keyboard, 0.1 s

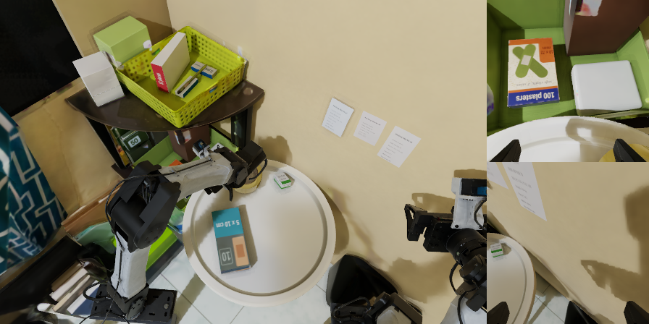R 397 566 244, 4 55 83, 100 0 -5, 95. L -86 800 471, -41 75 52, 73 -8 68, 78. Camera 960, 1 84 53, 100 -1 0

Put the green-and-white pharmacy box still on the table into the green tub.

L> d23 r4 s1 e2 x9
